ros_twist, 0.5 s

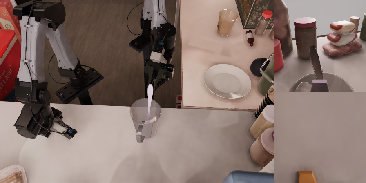R 115 -434 14, -14 -9 -99, 37 -93 4, 46. L 343 -120 188, 43 -90 -7, -90 -43 1, 17. Camera 670 -468 777, -47 41 -79, 70 71 -4

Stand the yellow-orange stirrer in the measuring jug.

right_twist: {linear: {x: -0.001, y: 0.001, z: 0.001}, angular: {x: 0.01, y: -0.01, z: 0.00}}
right_gripper: {position: 0.000}
left_twist: {linear: {x: -0.002, y: -0.001, z: -0.001}, angular: {x: 0.00, y: 0.01, z: -0.01}}
left_gripper: {position: 0.036}
